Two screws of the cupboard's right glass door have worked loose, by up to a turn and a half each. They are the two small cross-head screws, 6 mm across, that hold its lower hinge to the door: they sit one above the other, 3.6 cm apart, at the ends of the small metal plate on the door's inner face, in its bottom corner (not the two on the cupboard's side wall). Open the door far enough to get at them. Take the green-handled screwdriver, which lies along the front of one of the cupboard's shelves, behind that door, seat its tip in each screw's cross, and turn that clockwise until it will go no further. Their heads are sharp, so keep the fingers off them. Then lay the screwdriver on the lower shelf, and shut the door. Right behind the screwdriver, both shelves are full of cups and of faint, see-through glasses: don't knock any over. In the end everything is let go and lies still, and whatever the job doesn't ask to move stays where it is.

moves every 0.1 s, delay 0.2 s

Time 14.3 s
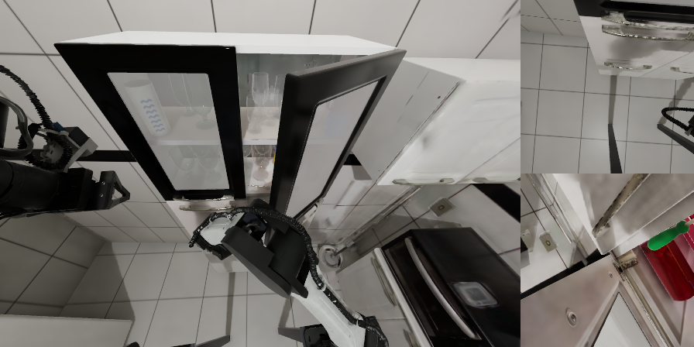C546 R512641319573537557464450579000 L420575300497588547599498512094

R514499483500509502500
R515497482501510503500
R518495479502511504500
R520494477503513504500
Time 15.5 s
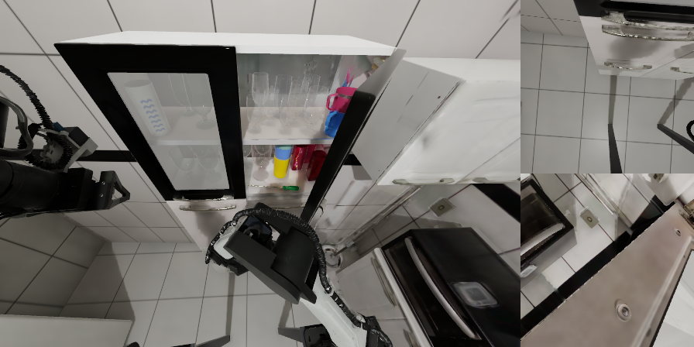C546 R531644303584533543487435575000 L420575300497588547599498512094

R537490484502504497500
R536492489501502496500
R537493497498500496500
R538494502496500495500
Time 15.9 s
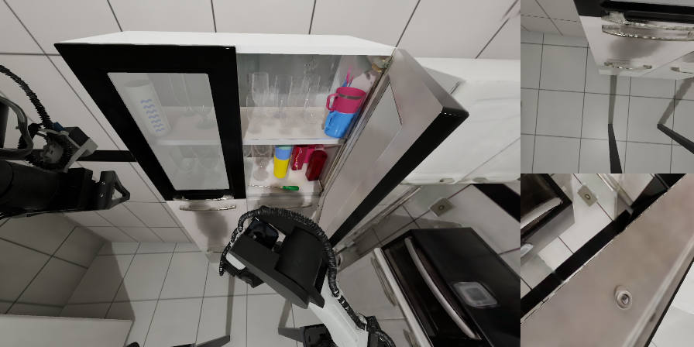C546 R543642296588526541484436575000 L420575300497588547599498512094

R538494510495501497500
R537495515494502497500
R537496522496504500500
R535496528498506501500
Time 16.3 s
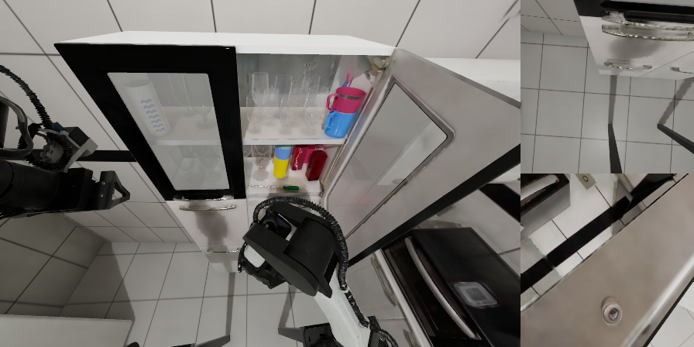C546 R556642295590521538481442579000 L420575300497588547599498512094

R532496531500508504500
R530495532500508505500
R527494531500507506500
R524493532501507506500
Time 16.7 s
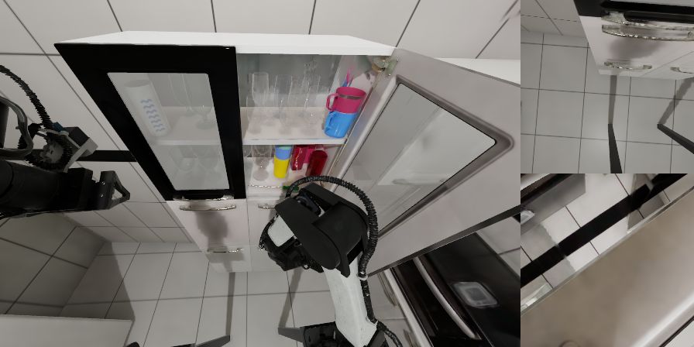C546 R570642300594523526490446583000 L420575300497588547599498512094

R520493530501505506500
R518493528500504506500
R516491524501503506500
R515491523501502506500
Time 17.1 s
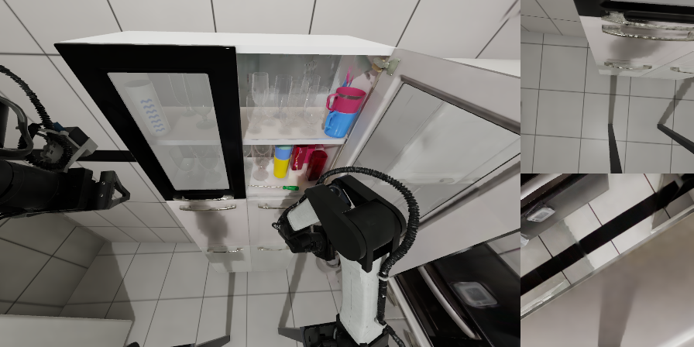C546 R579643305595529514503449586000 L420575300497588547599498512094

R513491521502502506500
R512491519503502505500
R507491517505501504500
R503491516506501504500
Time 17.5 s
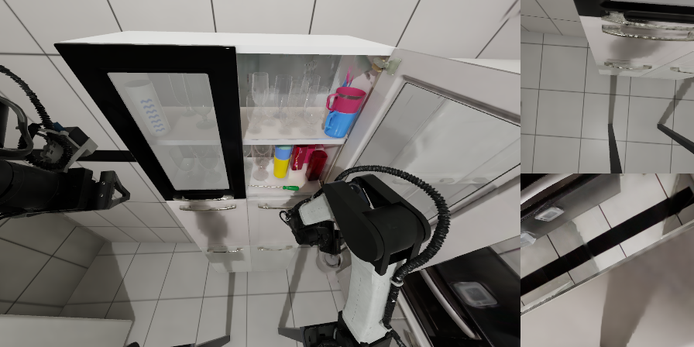C546 R584643308594533509507455589000 L420575300497588547599498512094

R500491515507501503500
R500490514508501503500
R500490513509501503500
R500491513508501503500
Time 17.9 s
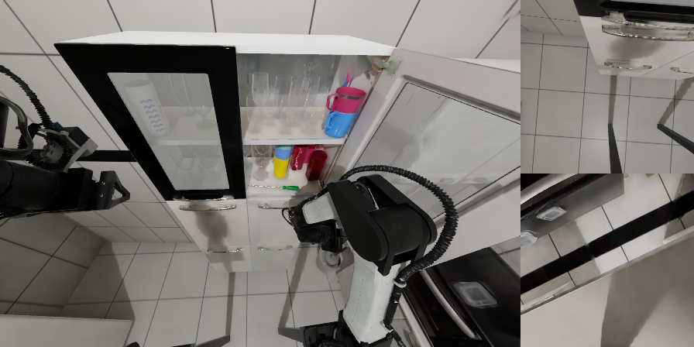C546 R585644308594534508508457590000 L420575300497588547599498512094

R500491512508501502500
R501494509506501501500
R501496504503500500500
R501498501
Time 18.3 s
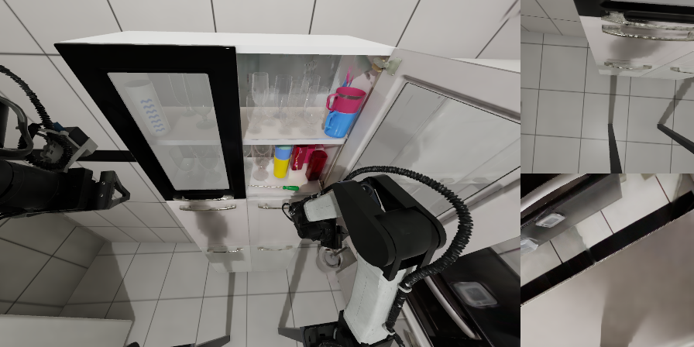C546 R585642311593536509510453588000 L420575300497588547599498512094

R501498501
hold
hold
hold
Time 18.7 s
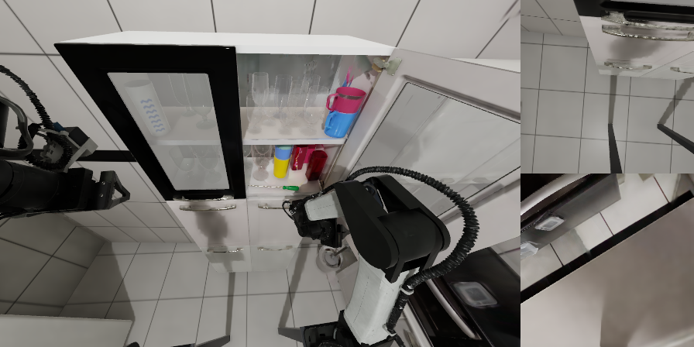C546 R585642312592537510511451587000 L420575300497588547599498512094

R504499500
R506499500499501500500
R508499500
R509500500499502500500
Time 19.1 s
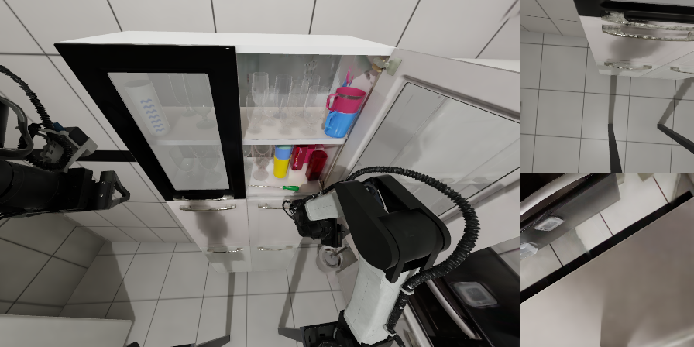C546 R585641312592537510511451587000 L420575300497588547599498512094

R509500500498501501500
R508501500
R508501500498501501500
R507502500
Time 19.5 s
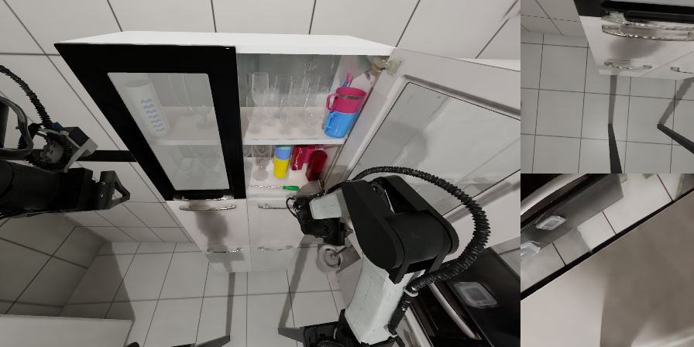C546 R588641313592538508513451586000 L420575300497588547599498512094

R507503499498501501500
R507503500
R508502500499502501500
R507503500
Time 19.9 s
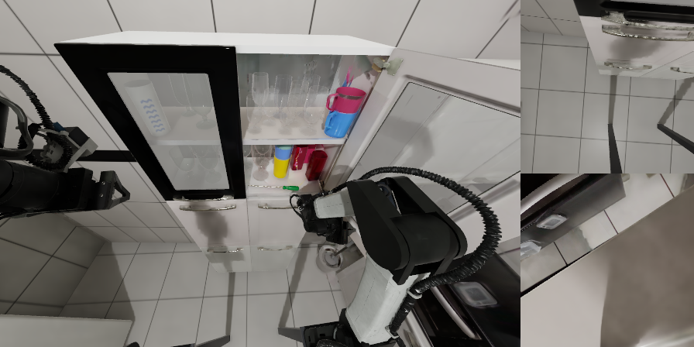C546 R591641313592538506514452586000 L420575300497588547599498512094

R509502501501502501500
R512502502502503501500
R500500500500500500500
R500500500500500500500
